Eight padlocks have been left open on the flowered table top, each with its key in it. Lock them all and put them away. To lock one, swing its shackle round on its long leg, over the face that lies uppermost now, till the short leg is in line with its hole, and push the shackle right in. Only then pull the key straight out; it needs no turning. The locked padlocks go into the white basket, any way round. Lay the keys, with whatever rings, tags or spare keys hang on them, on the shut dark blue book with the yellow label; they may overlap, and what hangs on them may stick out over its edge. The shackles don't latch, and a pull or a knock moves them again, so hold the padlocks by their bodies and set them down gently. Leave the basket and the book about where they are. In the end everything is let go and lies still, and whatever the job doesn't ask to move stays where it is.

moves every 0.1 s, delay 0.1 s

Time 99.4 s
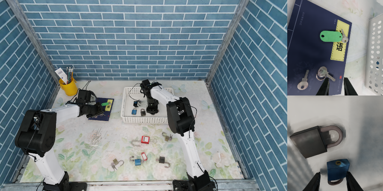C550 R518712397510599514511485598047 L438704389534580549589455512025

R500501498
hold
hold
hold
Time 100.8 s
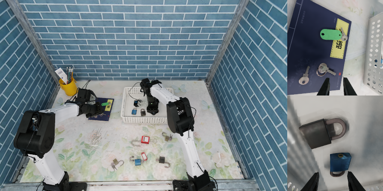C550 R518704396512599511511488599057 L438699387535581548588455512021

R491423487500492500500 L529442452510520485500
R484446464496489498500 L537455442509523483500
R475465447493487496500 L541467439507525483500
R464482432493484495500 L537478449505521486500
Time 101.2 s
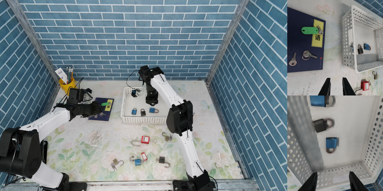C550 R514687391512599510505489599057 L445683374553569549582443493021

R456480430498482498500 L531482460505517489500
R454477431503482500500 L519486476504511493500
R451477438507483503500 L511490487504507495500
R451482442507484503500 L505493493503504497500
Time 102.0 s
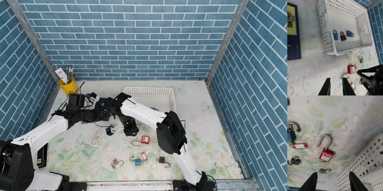C550 R486690346520598504466503594057 L453679366564564543575436483021

R454491440505486501500 L502496497503502499500
R457498444505488500500 L501498499
R459505448504489500500
R472518463504492499500
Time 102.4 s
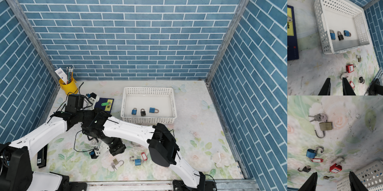C550 R469692321521597509448503585057 L453678365566562544574436479021

R481526477504493500500
R489526493504496502500
R492526503504496503500
R492515507504498504500
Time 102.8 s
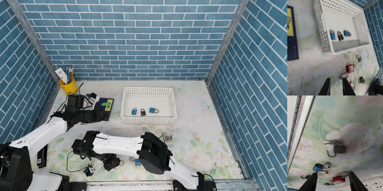C550 R467701314525596510443506582057 L453678365566562544574436479021

R491505507504498505500
R491497507504498505500
R493495506504498505500
R495494506503498504500
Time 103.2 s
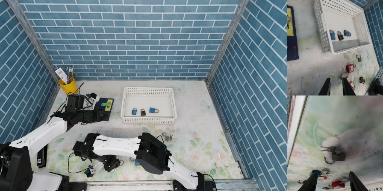C550 R466705314524596511443505582057 L453678365566562544574436479021

R496494506503498504500
R496493505503498503500
R497492503502498503500
R497491502501499503500
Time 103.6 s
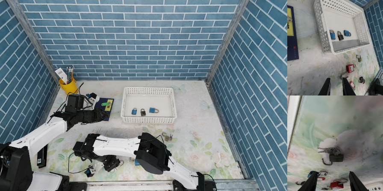C550 R465706315523596513442503581057 L453678365566562544574436479021

R498492502
R499492500
R499493500
R500496500
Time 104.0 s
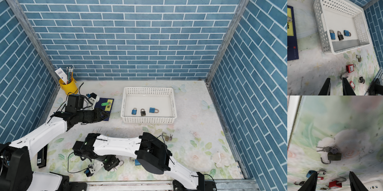C550 R465704315521597514441501581057 L453678365566562544574436479021

hold
hold
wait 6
R501510500
R501519500
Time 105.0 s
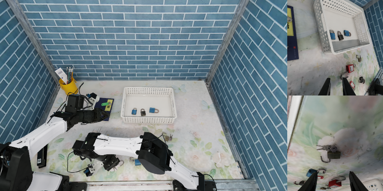C550 R465704315520597514441501581057 L453678365566562544574436479021

R500526501500501500500
R497528502
R494526503
R494525503
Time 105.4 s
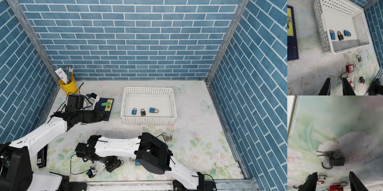C550 R466709315522597514441502581057 L453678365566562544574436479021

R495519502
R497516502
R498514501
R499512501
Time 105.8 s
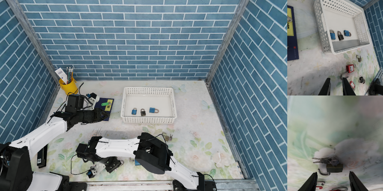C550 R465712315519597514441500581057 L453678365566562544574436479021

R500512501
R500512501
R501512501
R501509500
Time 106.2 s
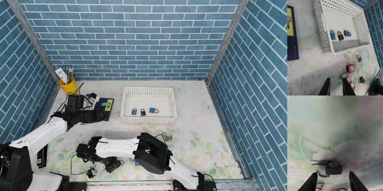C550 R465713315519597514441500581057 L453678365566562544574436479021

R500504500
hold
hold
hold
R500499500500501500460
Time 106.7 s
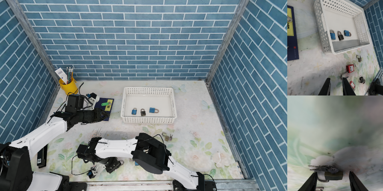C550 R465715316520597514441501581057 L453678365566562544574436479021

R500499500500501500460
R500499500500501500461
R500499500500500500472
R500499500500500500472
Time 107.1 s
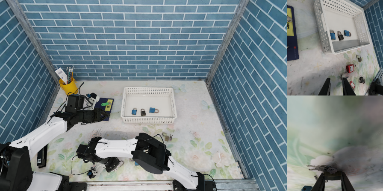C550 R465715316520597514442501581029 L453678365566562544574436479021

R500499500500500500472
R500488500
R500476500500501500490
R500466500500515506490
R499459500500529513490
R504455503498546520490
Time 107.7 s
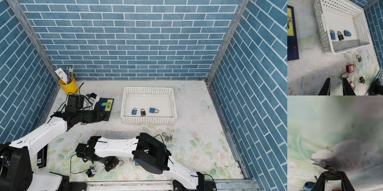C550 R465712316521597513447500585029 L453678365566562544574436479021

R506447506497558526490
R506449510495566530490
R504455513493569531490
R502465514490569531490
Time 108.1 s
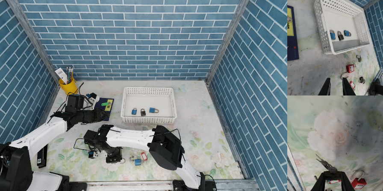C550 R472699320503600503508497600029 L453678365566562544574436479021

R500470515488568531490
R498472515485566532490 L504494492500500500492
R496470517484565533490 L508487484500500500492
R494468519483563534490 L515474468500500500495
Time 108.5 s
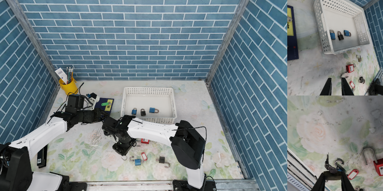C550 R479695325482598496568515571029 L455677363566562543574436479013

R493467520482561534490 L519465457
R493466521480558535490 L520467455
R494465522478555535490 L518474459496497501500
R495463524477552536490 L514490477495495501500
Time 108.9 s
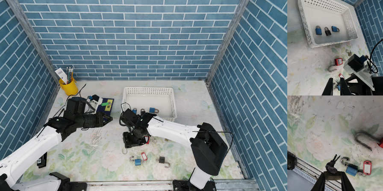C550 R484691330457590498589543513029 L463665349568559543572436473013

R496461525476550536490 L513500492495495502500
R497459526475546537490 L511509508497495501500
R499457528474543537490 L511514515499495501500
R500457530475538536490 L509512517501496500500
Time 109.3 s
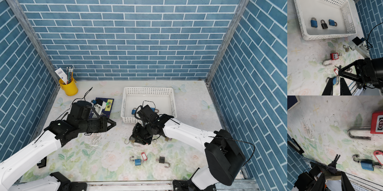C550 R489688336439579503572558461029 L467667345566563541574436478013

R501457531476533535490 L507508515502497499500
R491466525481525532490 L505503512
R483474520485519528490 L504502510
R481477512493510521490 L503502508
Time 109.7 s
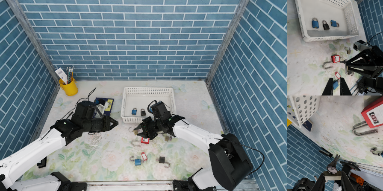C550 R492684344424564511535554423029 L469669348566563542574436479013

R483477509500505516490 L503502506
R487477507504501511490 L502502505
R490480504506499509490 L502502505
R491482503506498508490 L502502505
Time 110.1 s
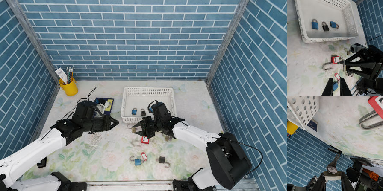C550 R489683346419557513522550416029 L469669349566562543574436479013

R492483502507498507490 L502502504
R493485502506498506490 L501501502
R495488501505498504490
R496489500504498503490
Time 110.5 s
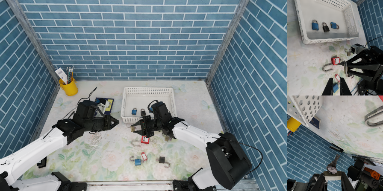C550 R488681347417553514520553418029 L469670350566562544574436479013

R498492499503499502490
R499494500
R500498500
hold
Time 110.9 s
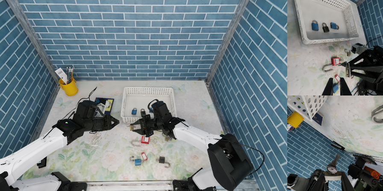C550 R487678347415551515520556420029 L469670350566562544574436479013

hold
R501502500
hold
R501502500
hold
R501502500
hold
R500502500
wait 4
L508497507490491492500
L516493514480481483500
L520497516470473477500
L520496517465468474500
